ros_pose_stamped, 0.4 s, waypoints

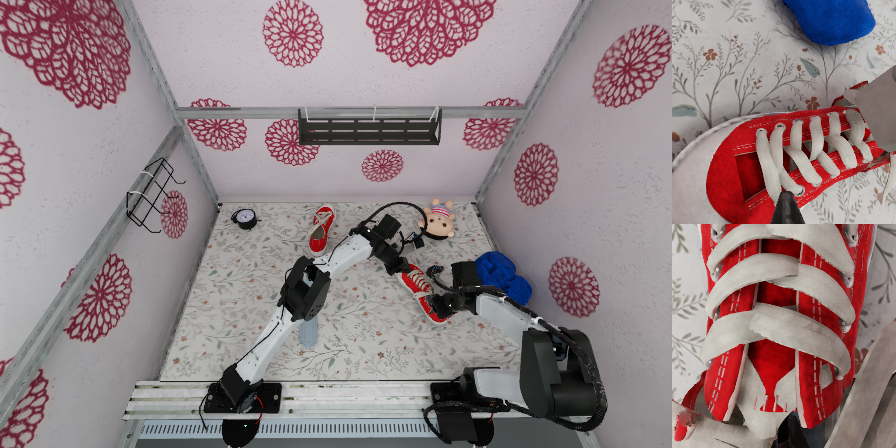R 259 -265 31, 34 21 -92, 44 -90 -4, 7. L 357 -187 76, -13 -72 -68, -96 -9 27, 0. Camera -122 57 890, 64 0 -77, 0 -100 0
right_pose: {position: {x: 0.2586, y: -0.2650, z: 0.0314}, orientation: {x: -0.955, y: -0.216, z: -0.193, w: 0.066}}
right_gripper: {position: 0.0072}
left_pose: {position: {x: 0.3569, y: -0.1872, z: 0.0759}, orientation: {x: 0.714, y: -0.577, z: 0.193, w: 0.347}}
left_gripper: {position: 0.0000}

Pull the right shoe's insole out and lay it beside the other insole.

right_pose: {position: {x: 0.2579, y: -0.2698, z: 0.0285}, orientation: {x: -0.955, y: -0.227, z: -0.185, w: 0.053}}
right_gripper: {position: 0.0000}
left_pose: {position: {x: 0.3614, y: -0.1963, z: 0.0655}, orientation: {x: 0.698, y: -0.584, z: 0.228, w: 0.345}}
